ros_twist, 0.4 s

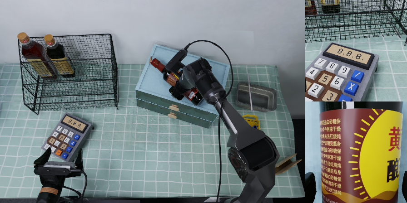R 420 -124 193, 32 1 -95, 71 -66 23, 80. L 174 290 153, 93 -3 -37, -4 -100 -2, 100. Camera -1 1 937, 43 -1 -90, 0 -100 1

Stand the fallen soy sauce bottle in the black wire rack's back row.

right_twist: {linear: {x: -0.001, y: -0.002, z: -0.008}, angular: {x: -0.02, y: 0.02, z: 0.03}}
right_gripper: {position: 0.080}
left_twist: {linear: {x: 0.000, y: 0.000, z: 0.000}, angular: {x: 0.00, y: 0.00, z: 0.00}}
left_gripper: {position: 0.100}
